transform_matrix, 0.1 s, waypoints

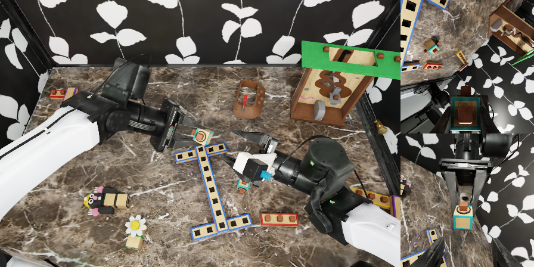R 273 -56 227, 49 87 -7, 69 -34 64, 56. L 307 18 219, 6 -84 -54, 69 -35 63, 31. Camera 1 5 712, 53 1 -85, 0 -100 -1
right matrix: -0.530 0.694 0.487 0.273 0.358 -0.337 0.871 -0.056 0.769 0.636 -0.070 0.227; gripper: 0.056
left matrix: 0.722 0.688 0.065 0.307 0.411 -0.352 -0.841 0.018 -0.556 0.634 -0.537 0.219; gripper: 0.031

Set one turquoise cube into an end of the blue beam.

right matrix: -0.532 0.686 0.495 0.273 0.364 -0.343 0.866 -0.056 0.764 0.641 -0.067 0.227; gripper: 0.055
left matrix: 0.731 0.681 0.040 0.303 0.376 -0.354 -0.857 0.014 -0.569 0.641 -0.515 0.228; gripper: 0.000
